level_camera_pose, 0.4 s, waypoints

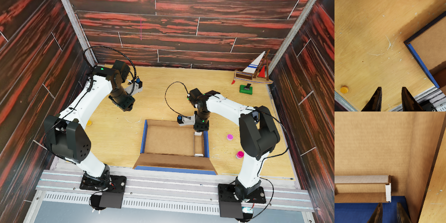R 169 820 432, 1 100 -1, 7 1 100, 20. L -176 691 477, 12 98 14, 76 0 -66, 28. Camera 883, 1 84 55, 100 -1 0
R542705358501600499507501600020 L456673369512598514576500434028

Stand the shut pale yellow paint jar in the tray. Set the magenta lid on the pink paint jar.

R547692357500600500514500599028 L450676383513597520585500448034
